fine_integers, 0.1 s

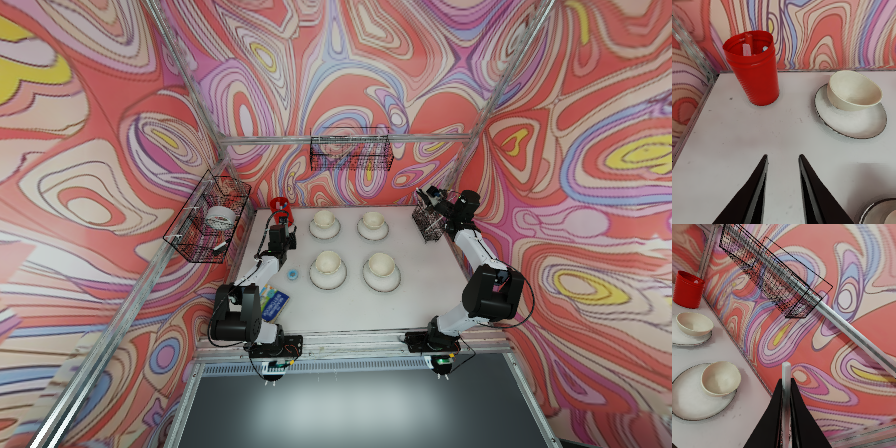R 486 -290 352, 83 55 -2, 45 -65 61, 7. L 426 291 148, 83 2 -55, 1 -100 -2, 30. Camera -125 76 882, 64 -2 -76, -3 -100 0
48555,-29043,35168,18044,12863,21614,688,42613,29110,14752,-27489,-55,-14714,3027

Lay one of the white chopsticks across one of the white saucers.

45448,-23035,36538,17935,14375,20538,0,42802,28734,17378,-27652,-125,-14511,3036
